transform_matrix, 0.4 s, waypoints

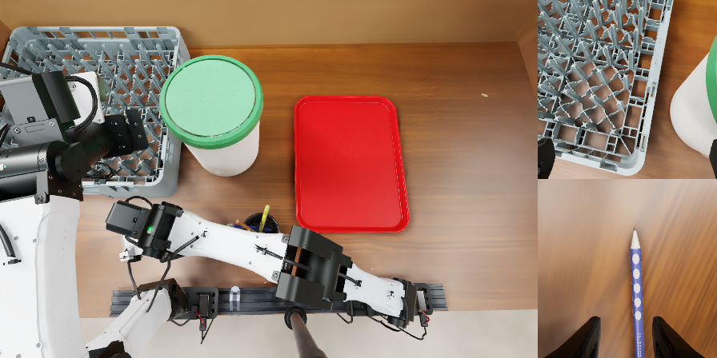R 146 257 75, 3 24 -97, 96 27 10, 33. L 323 313 297, 63 13 -77, 19 -98 -1, 94. Camera 63 30 785, 31 0 -95, -2 -100 0
right matrix: -0.286 0.958 0.034 0.146 0.933 0.270 0.239 0.257 0.220 0.100 -0.970 0.075; gripper: 0.033
left matrix: 0.755 0.191 0.627 0.323 0.143 -0.982 0.128 0.313 0.640 -0.007 -0.768 0.297; gripper: 0.094

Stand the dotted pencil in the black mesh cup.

right matrix: -0.343 0.939 0.035 0.150 0.917 0.326 0.228 0.270 0.202 0.110 -0.973 0.069; gripper: 0.034
left matrix: 0.754 0.193 0.628 0.323 0.143 -0.981 0.130 0.313 0.641 -0.008 -0.767 0.298
